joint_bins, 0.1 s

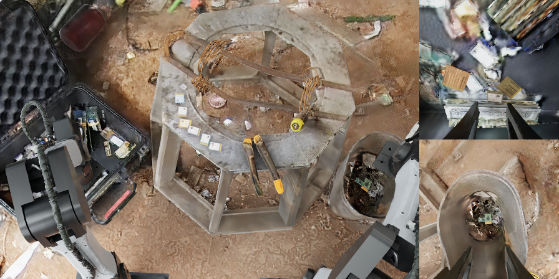R joints -33 86 62 -43 -1 -2, 287 -397 211, 33 -20 -92, -52 -85 0, 38. L joints 23 107 49 -29 -8 -32, 258 344 52, -1 15 -99, 82 -56 -9, 33. Camera -45 7 1096, 39 2 -92, 4 -100 0

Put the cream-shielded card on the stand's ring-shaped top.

128 127 130 125 127 128 107 128 128 128 128 128 128 93
